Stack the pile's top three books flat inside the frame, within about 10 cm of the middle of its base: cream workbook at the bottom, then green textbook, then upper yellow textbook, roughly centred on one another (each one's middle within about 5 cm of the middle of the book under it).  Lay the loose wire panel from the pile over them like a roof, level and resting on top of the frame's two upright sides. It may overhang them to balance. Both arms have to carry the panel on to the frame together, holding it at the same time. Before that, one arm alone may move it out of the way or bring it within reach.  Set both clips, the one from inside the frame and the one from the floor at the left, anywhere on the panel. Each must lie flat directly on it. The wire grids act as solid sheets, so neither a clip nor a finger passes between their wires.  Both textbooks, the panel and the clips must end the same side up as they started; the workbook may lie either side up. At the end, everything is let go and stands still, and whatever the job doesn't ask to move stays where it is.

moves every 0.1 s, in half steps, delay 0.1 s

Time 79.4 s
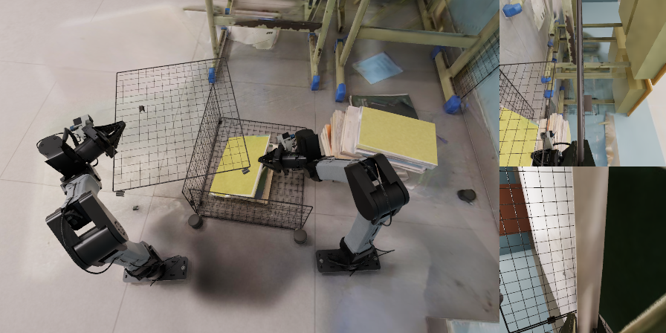C563 R509716362413546519544588483018 L408664373563500578499400501003

R503522521506502462513
R497516532510502461522
R500524535507504458515
R512522533507504466512
R521512532509504475505
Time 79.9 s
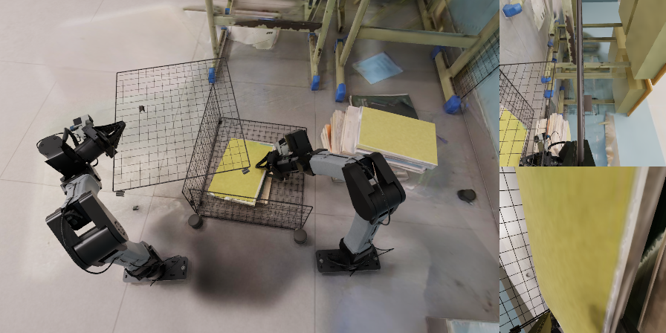C563 R509724359427568511565573478050 L408664373563500578499400501003

R536496524510502488500
R548488516509502492500
R549462512504506493500
R545434510502508493500
R510384534509512513500
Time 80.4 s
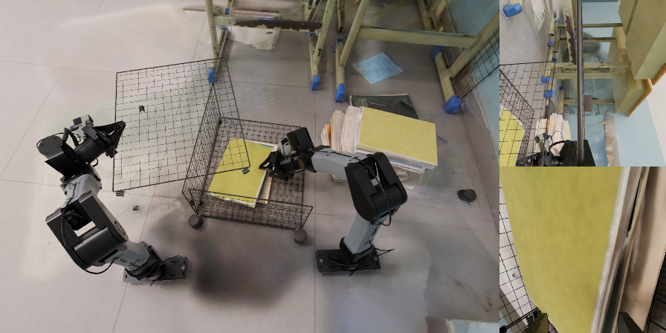C563 R514723357432573509570568479054 L408664373563500578499400501003

R479342569517516533500
R464320585519516550500
R462316585515516560500
R471320563506506562506
R479322542499496561506
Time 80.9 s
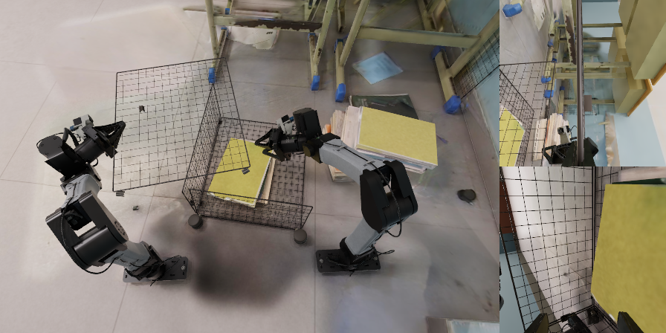C563 R507695369415549520548587489055 L408664373563500578499400501003

R476324542499486561506
R469328548502482564500
R454394562497478552500
R445476570483476535500
R435532563471486516500
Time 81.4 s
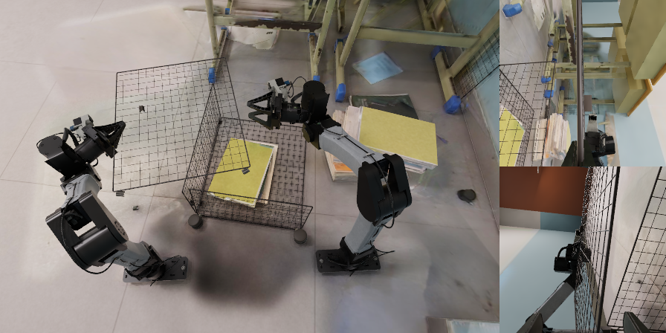C563 R497660379401505511506599511062 L408664373563500578499400501003

R430542548471496507500
R431516520481502504493
R440500512490504501493
R465496519493510501500
R486500529494512500500
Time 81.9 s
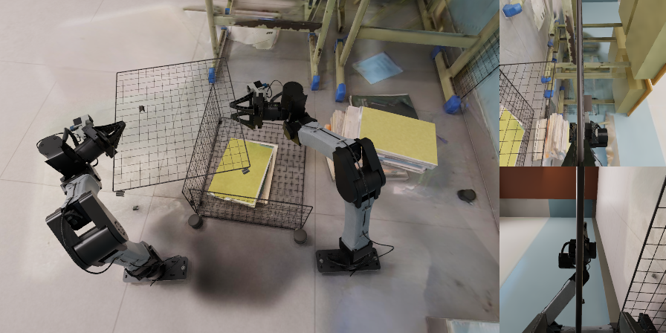C563 R484666381400501500501600501056 L408664373563500578499400501003

R497506535492514500500
R500506535493514498500
R500504535493514498500
R502504534494514500500
R502504528494512500500
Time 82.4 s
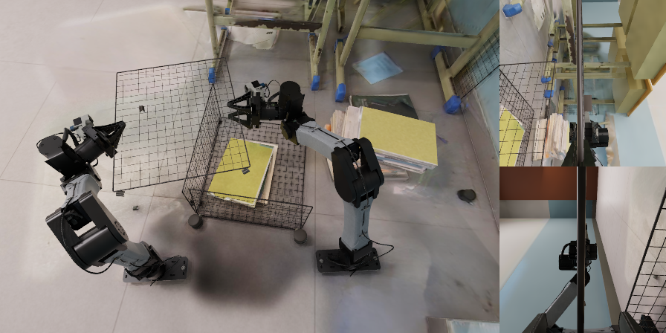C563 R483666382400501502501600500056 L408664373563500578499400501003

R502504520496508498500
R502500511
R501498504
hold
hold
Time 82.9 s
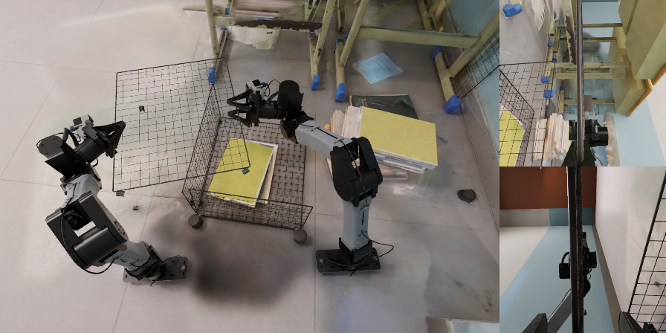C563 R483666385400502506502600498056 L408664373563500578499400501003

hold
R501500499500500500482
R501500499501500501482
R501500499501500501473
R501500499500500500481
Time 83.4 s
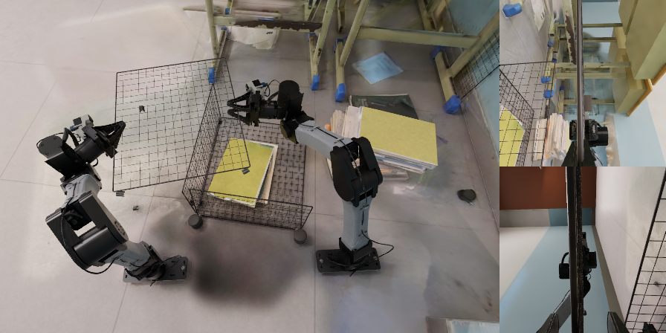C563 R483666385400502506502600498033 L408664373563500578499400501003

R501502499500500500472
R501502499500500500481
hold
hold
R526508487500506500500 L523506501500504500498
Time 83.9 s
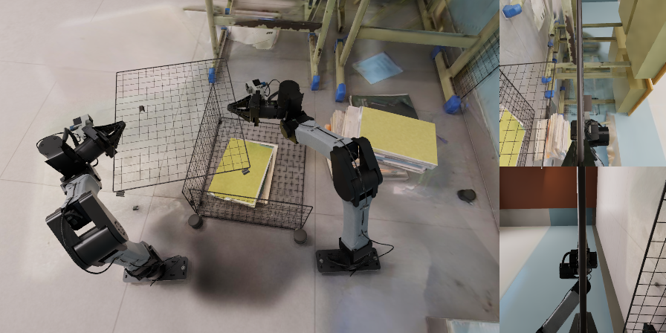C563 R483666385400501506501600499003 L408664373563500578499400500003

R552510474501512501500 L545512502500510503498
R590520449500520503498 L578522501499516501498
R616522436500526503498 L602524501500520503498
R626526430500528500498 L613528498500522500498
R626522427500528500498 L616524499501522501498
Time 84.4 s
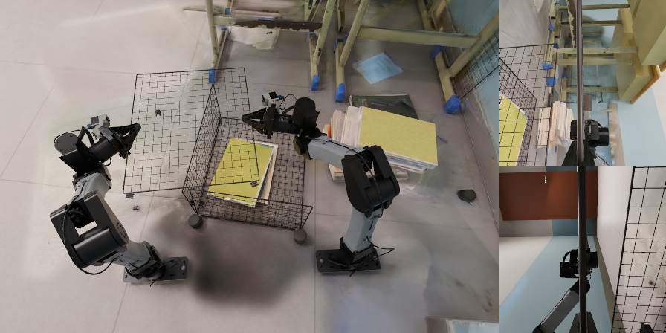C563 R496671376401500517500600498003 L421669374571501570500400501003

R622522425501526501498 L616524499501520501498
R617526424500524500498 L613526498501520501498
R599528433500520500498 L598530499500516500498
R583530442500516500498 L582534500499514501498
R557536458500510500498 L557542502499510501498
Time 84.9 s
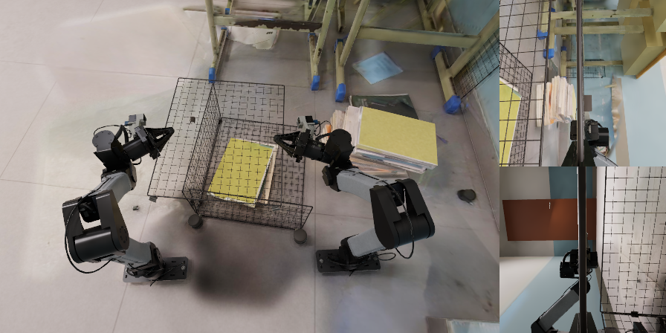C563 R520676362406499534499600499003 L445674372583501556501400501003

R539540469500506500498 L540546501499506501498
R525540480 L523548498
R517542486500502500498 L514552498497502500498
R512546492 L507556499
R509546495 L504558499
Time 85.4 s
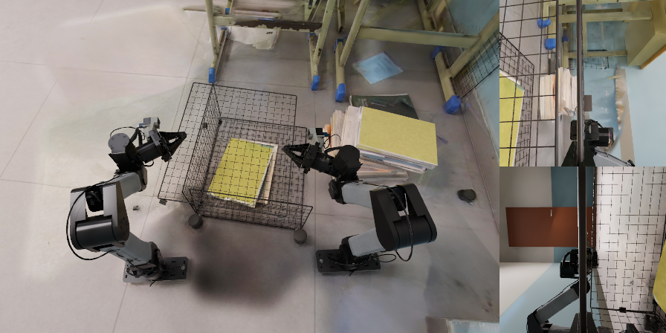C563 R526684358408498539498600500003 L452680372585501552502400499003

R506534495493500498498 L503544497493498498498
R506524495492500497498 L503532497492498500498
R507516493 L503522497
R507514493 L503520497
R507514493 L503518497
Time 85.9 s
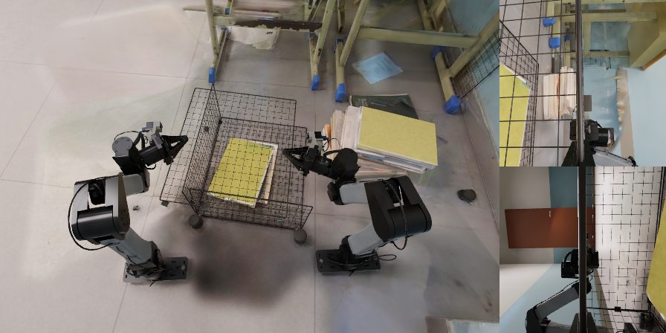C563 R526687358408499539498600498003 L452685372585501552501400502003

R506514495 L503518497
R506512495496500498516 L503516497494500500516
R506508495494500497516 L503512497494500500516
R507506493497500497529 L503508497496500501529
R503492492504500499518 L503500497501500501519
R503488492508498500523 L503496497506500503523
R500488492507498502515 L503494497507500502515
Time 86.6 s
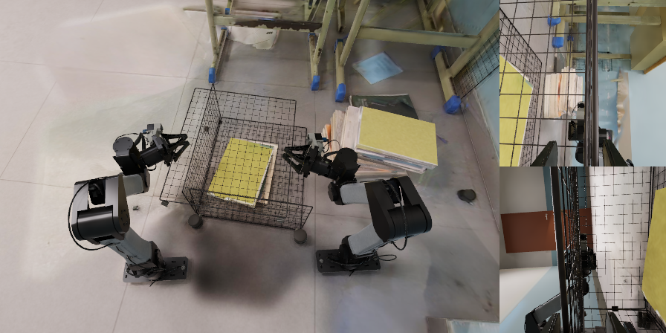C563 R527690358408502540499600494039 L451687372585503553500400506039

R500490492506498500507 L503494497507502502507
R502492493 L503494497
R500494492 L503496497
R502492493 L503496497
R502494496 L503496497
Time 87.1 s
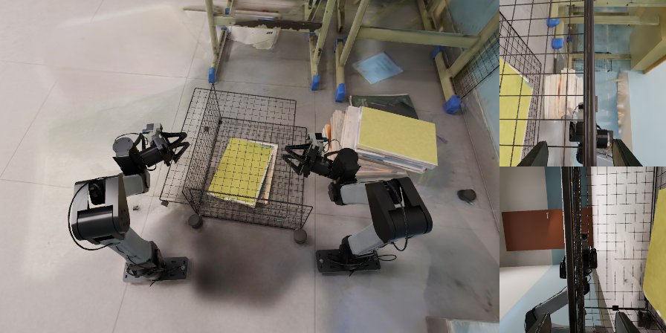C563 R527689357408501539499600495050 L451686372585503553500400505049

R500496497 L503498497
hold
hold
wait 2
R527500491500498500508 L477500499500504500508
R554500482500494500508 L452502501499506501507
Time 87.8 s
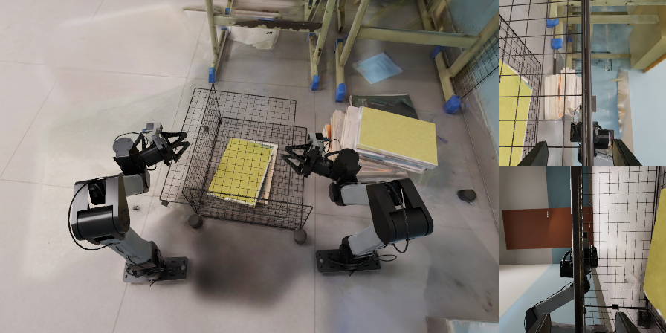C563 R528688357408500539499600496052 L452686372585502553501400503051

R576492473497494500511 L425502507500502503512
R579486465494490500508 L403498519505498506509
R555456454493490501500 L400504530516478520500
R532432449491490503500 L401516537524460538500
R514422454501492501500 L406528531528454556495
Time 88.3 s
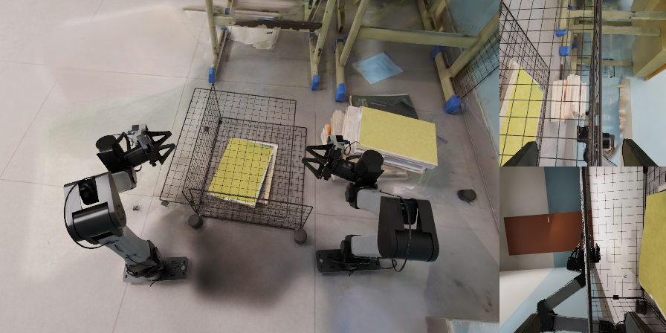C563 R543685353409502541499600491065 L437690374582507557503400508064

R510424469508494500500 L401526526531450572495
R506444492510498499500 L396528512530456585495
R504460504510500499500 L395538499521460590500
R504476510508500500500 L399550479511470594500
R504482510 L402556465502476596500
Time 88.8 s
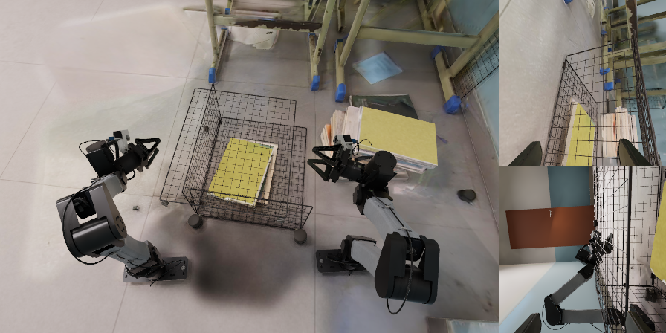C563 R544675347408501539499600495065 L422701375558531575539408507059

R504486510 L407560447494488596494
R502492511 L410562436487496594494
R502492511 L419560422480506593495
R501490510 L425558411474514590500
R501492507 L434552400470522585500
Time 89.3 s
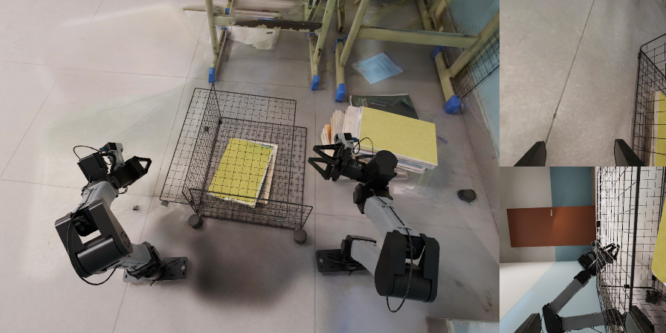C563 R545674347408500539499600497065 L410716362531563571579441518052

R500494503 L439550393465528579500
L449542389462536571495
L453538388459540565495
L461528400463538554500
L468520410467536544500
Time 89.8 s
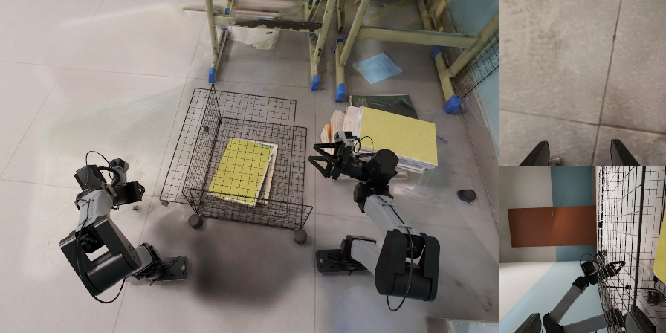C563 R545673348408500539498600497065 L403726339513588547598481508047

L473510433478526532500
L478504452484518523500
L484502471491508514500
L488502481494502508500
L491502484496498504500
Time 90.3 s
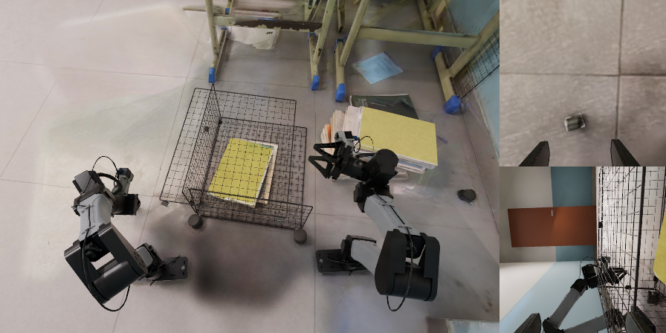C563 R545673348408500539498600497065 L400728329504594535600498493047

L492500486
L493500487
L495500488497494500500
L495500491
L497502494
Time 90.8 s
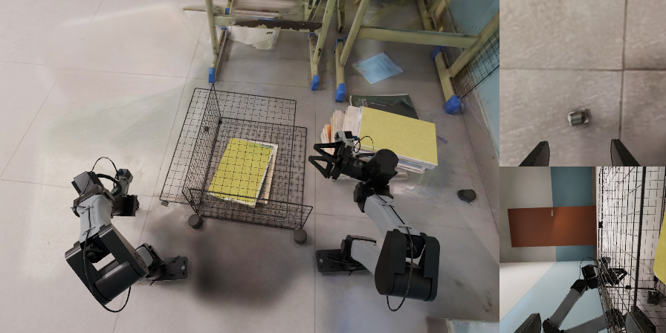C563 R545673348408500539498600497065 L399728328503594534600499493047

hold
hold
hold
L497520506501498501495
L492540512504498504495
L495552510503500503495
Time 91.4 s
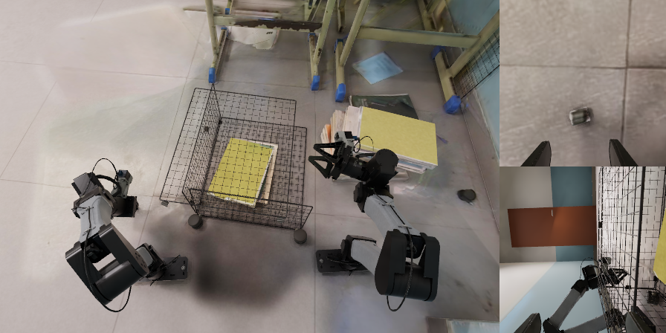C563 R545673348408500539498600497065 L398730328501594535600501494044

L504558502
L507546499496500496500
L507536496496500496500
L506524497496500496500
L507518496
